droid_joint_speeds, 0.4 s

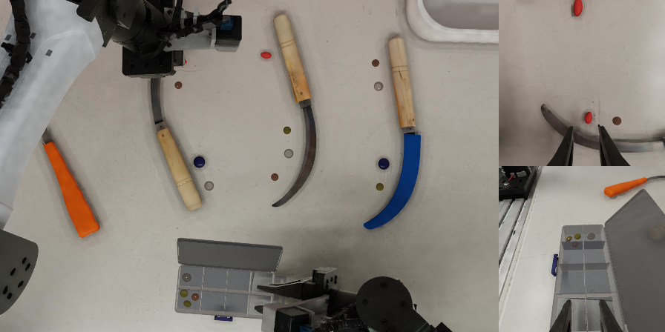R joints 42 92 7 50 -36 -25, 141 -45 33, 9 88 -47, 100 -9 3, 25. L joints -21 146 134 -69 15 69, 477 76 43, 3 -30 -95, -100 1 -4, 24. Camera 277 0 676, 7 -3 -100, 0 -100 4

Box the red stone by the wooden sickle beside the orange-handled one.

[0.00, 0.00, 0.00, 0.00, 0.00, 0.00, 0.74, 0.00, 0.00, -0.03, 0.04, -0.01, 0.00, 0.73]
